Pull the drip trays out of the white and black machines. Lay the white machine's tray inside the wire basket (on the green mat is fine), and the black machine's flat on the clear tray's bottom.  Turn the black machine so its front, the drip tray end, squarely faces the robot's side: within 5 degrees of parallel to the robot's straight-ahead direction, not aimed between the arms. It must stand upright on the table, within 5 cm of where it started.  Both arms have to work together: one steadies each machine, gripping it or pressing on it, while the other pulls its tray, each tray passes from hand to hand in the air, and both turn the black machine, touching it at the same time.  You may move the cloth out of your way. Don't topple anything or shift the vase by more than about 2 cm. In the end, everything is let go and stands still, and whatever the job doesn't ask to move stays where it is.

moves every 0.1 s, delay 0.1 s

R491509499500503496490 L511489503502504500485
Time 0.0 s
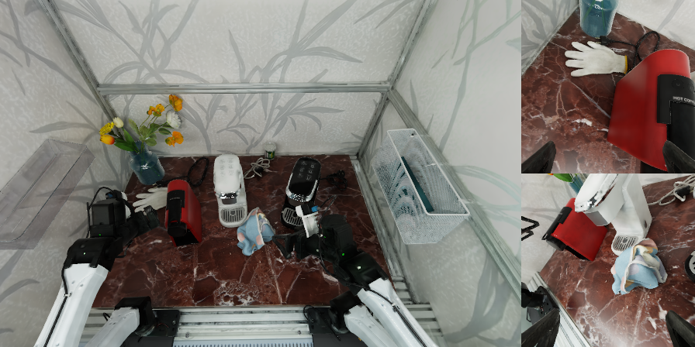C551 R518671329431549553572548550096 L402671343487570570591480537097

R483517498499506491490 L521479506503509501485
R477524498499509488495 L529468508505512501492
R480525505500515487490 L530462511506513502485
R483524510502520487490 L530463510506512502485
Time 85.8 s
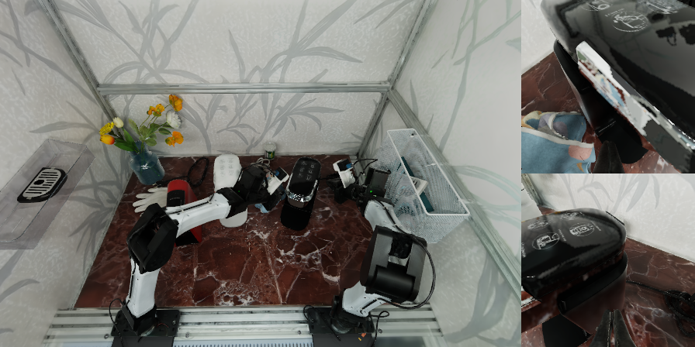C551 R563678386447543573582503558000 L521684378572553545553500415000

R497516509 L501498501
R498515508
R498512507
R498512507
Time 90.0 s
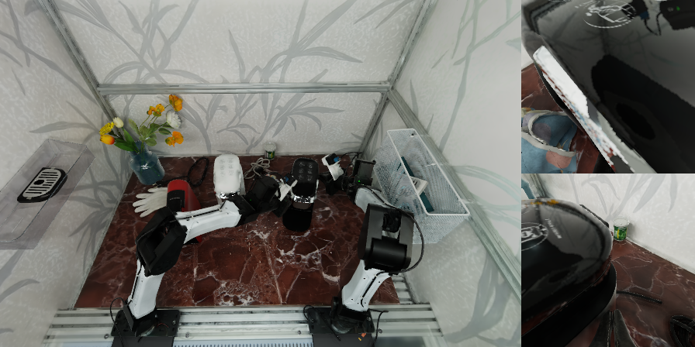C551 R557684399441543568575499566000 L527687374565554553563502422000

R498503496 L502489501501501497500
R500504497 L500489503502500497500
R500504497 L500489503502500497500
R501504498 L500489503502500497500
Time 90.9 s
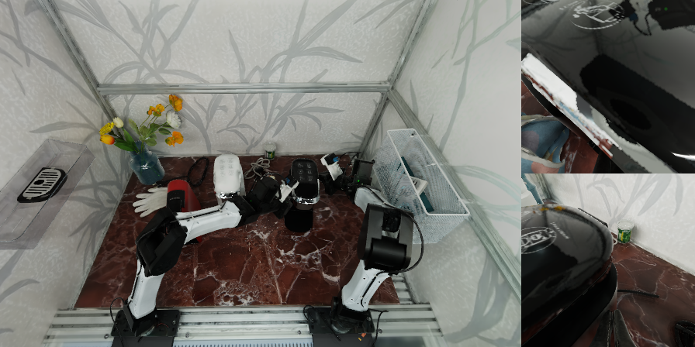C551 R555684398439542567574500567000 L528687372567554551560501420000

R501504498 L500491503
R501504498 L500492504
R501504498 L499493504
R502504499 L499495504
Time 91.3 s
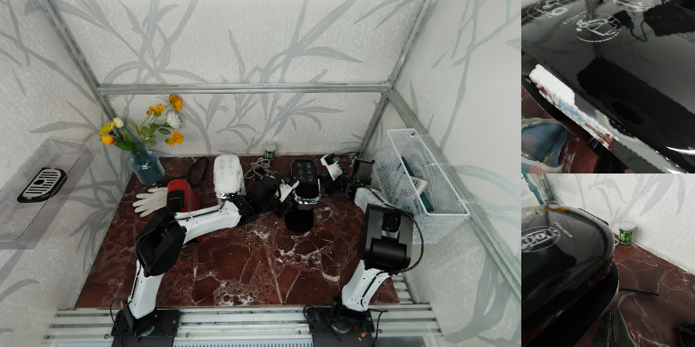C551 R555684398438542567573500568000 L529686372568553550560500420000

R502504499 L499497504
R502504499 L499497504
R502504499 L499497504
R502504499 L499497504
R502504499 L499497504
R502504499 L499497504
R502504499 L499497503
R502503499 L499499502
R502503499
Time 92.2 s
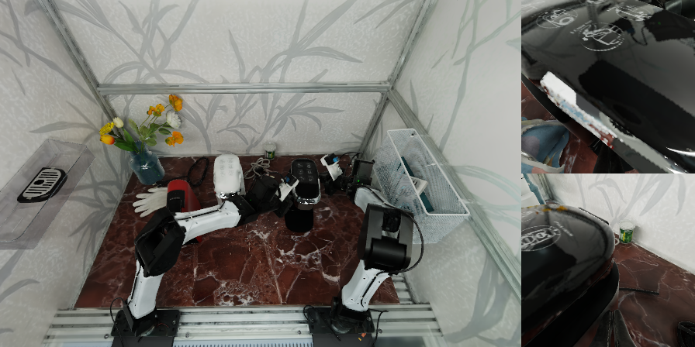C551 R555684398438542566573500568000 L529685373568552552560500420000

R502503499
R502503500
R501503500
R501502500
R501502500
L499502500
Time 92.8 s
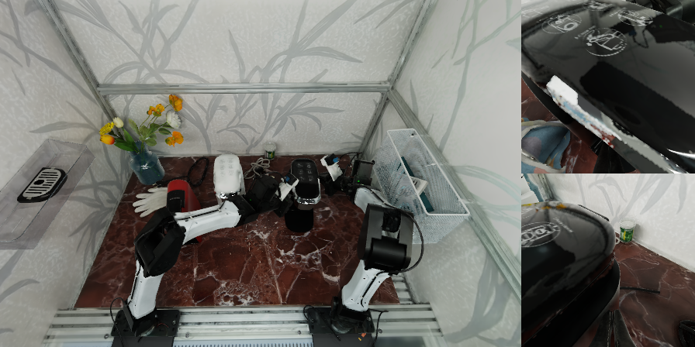C551 R555684397438542566573501568000 L529684373568551552561500421000

L499503500
R501499502 L499503500
R501499502 L499503499
R501499502 L499503499
R501499502 L499503499
R512498491 L488503492
R523497481 L475503485
R526496478 L472505483
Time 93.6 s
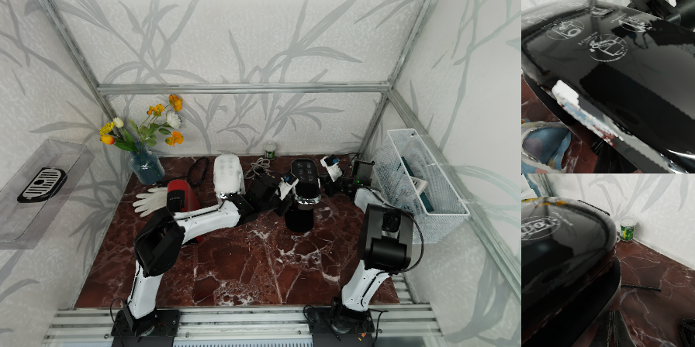C551 R555686396438544565573503568000 L528682372569550553561500420000

R530485477503507499514 L465508480498500504514
R534477479505513497511 L463513479496499507510
R530477485506513496508 L467525482494499509508
R530476490506517495515 L469518483494498510523
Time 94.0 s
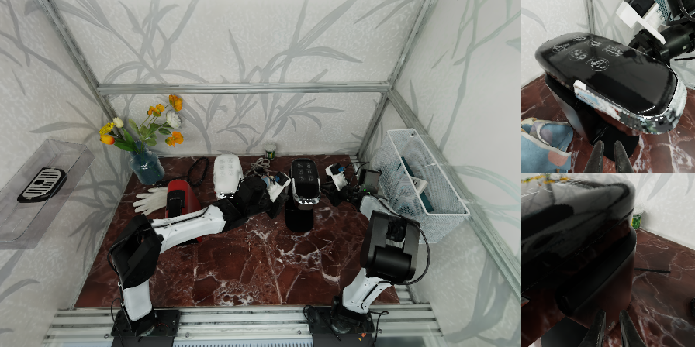C551 R558687386437544564574507567011 L522672366573543553559500419011

R530480492504521495515 L470514482494498511523
R531482492503523495508 L469516481493498512513
R534478496504524494516 L468516479492498513525
R536477499505524494516 L470522481491497513525
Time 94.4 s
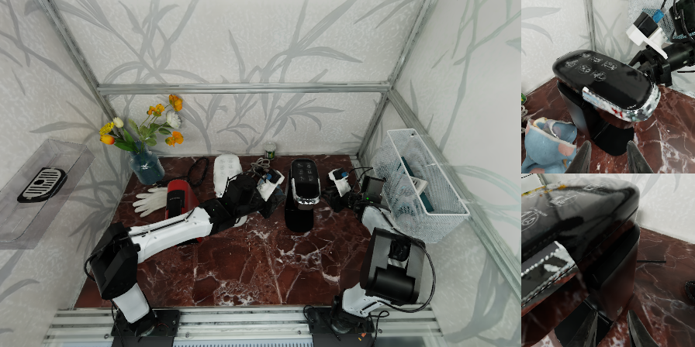C551 R559684379444546569580508560029 L517661361575538554558500419039

R535480500505523494509 L472530483490497515513
R534482501505522495500 L475536485490497515500
R533483503505519495500 L478541488489497516500
R532482503505519495516 L482545492490497515500
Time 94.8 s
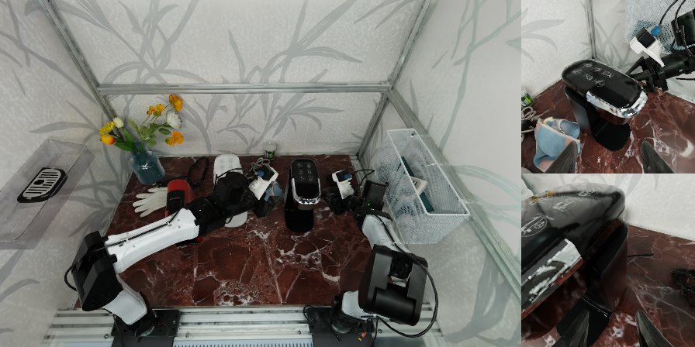C551 R561682376453547574586507550041 L513654357575537554558500419058

R531481502506519494516 L484548495490497515500
R531481501506519494508 L486548497491497514500
R530480501506518494500 L487547497491497514500
R531480502506518495500 L487546498491497513500
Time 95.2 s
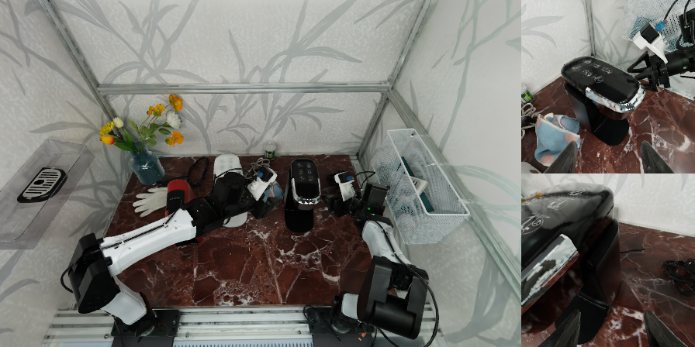C551 R564681373461548578591506541057 L511653356575539553558500419058

R530482501505518495500 L487545498491497513500
R528483501505517495500 L488541498492497512500
R526484503505514496500 L491532500494497509500
R524486504505512496500 L494521501496498506500
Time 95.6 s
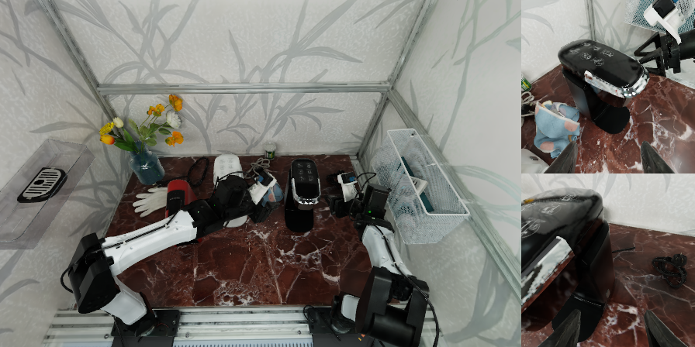C551 R566679372468548581594505534057 L509660355571547552559500419058

R523487505504510496500 L497513502498499504500
R522487505505510496500 L500508501
R522486506505510496500 L502505501
R522485506505510496500 L502502501
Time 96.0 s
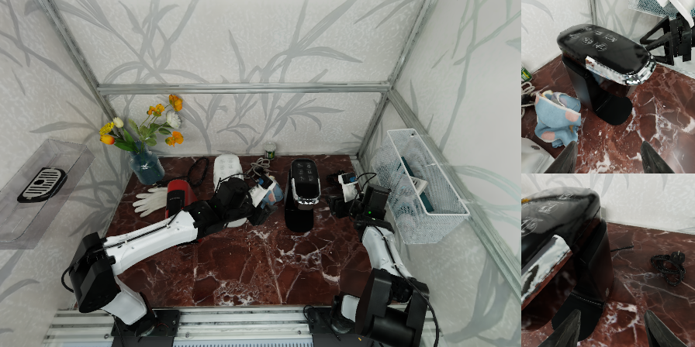C551 R566680372469549581594505533057 L508664355568552552560500420058

R519486506505508496500
R515487506505506497500 L501497501
R510489505505504497500 L501496500
R505491504504501498500 L501497500
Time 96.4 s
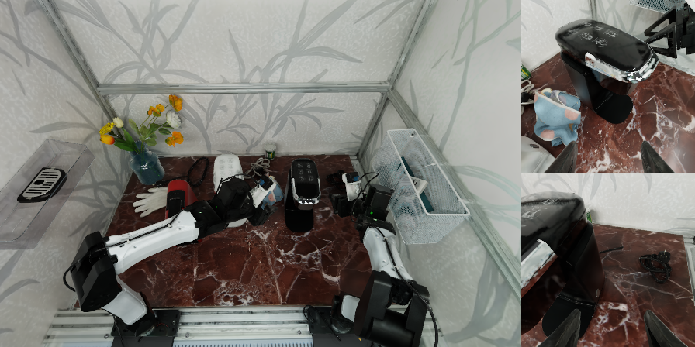C551 R570678372476548584596502526057 L508666355568552551560500420058

R502493503 L501497500
R500496502 L501497500
R499497501 L501497500
R499498501 L501497500
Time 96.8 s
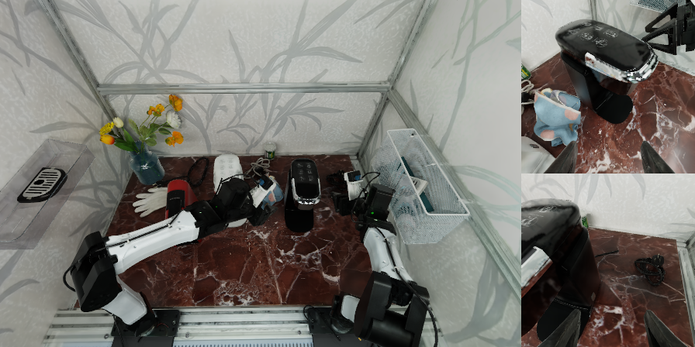C551 R571677373478546586597500525057 L508666355568552551560500420058

R499498501 L501497500
L501497501
L501497501
R498501499 L501497501
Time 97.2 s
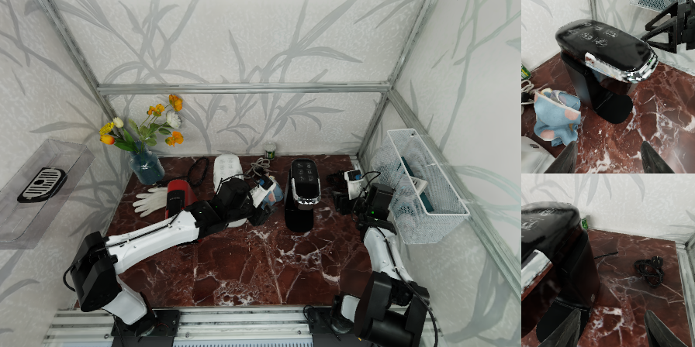C551 R571676373478546586597500525057 L508666355568552551560500420058

R498502499 L501497500
R499502499 L501497500
R499502499 L501497500
R499502499 L501497500
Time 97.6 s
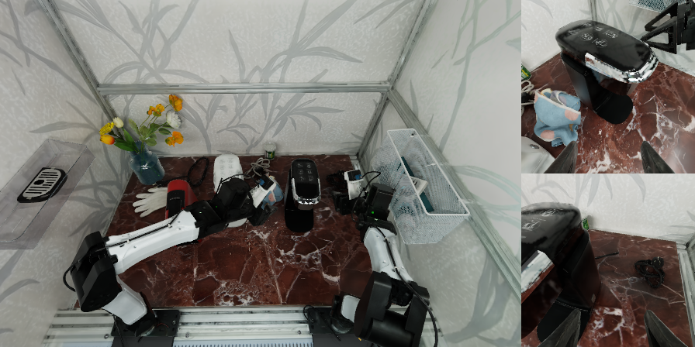C551 R571676373477546586597500526057 L508665355568552551560500420058

R500502499 L501498500
R500502500 L500498500
R500502500 L500498500
R500502500
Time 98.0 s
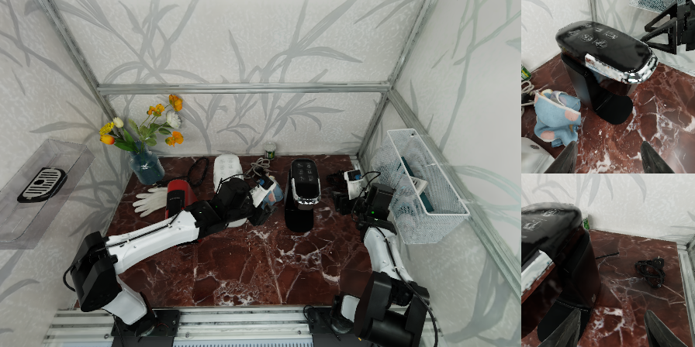C551 R571676373477545586597500526057 L508665355568552551560501420058

R500502500
hold
hold
hold
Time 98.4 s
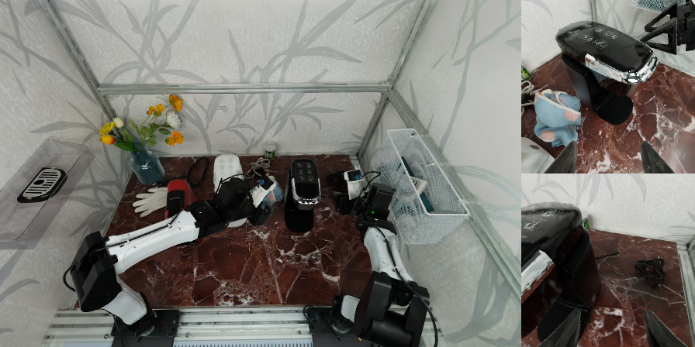C551 R571676373477545586597500526057 L508665355568552551560501420058

hold
hold
hold
hold
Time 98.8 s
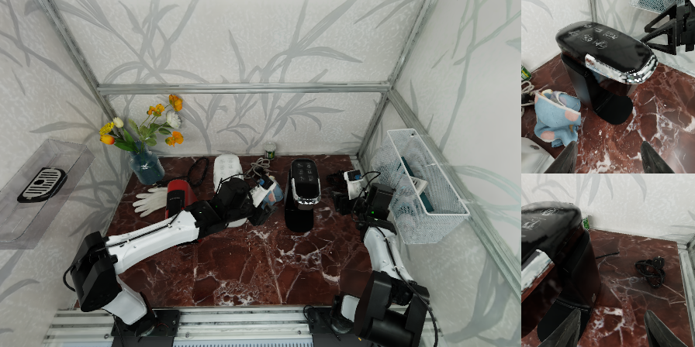C551 R571676373477546586597500526057 L508665355568552551560501420058

done
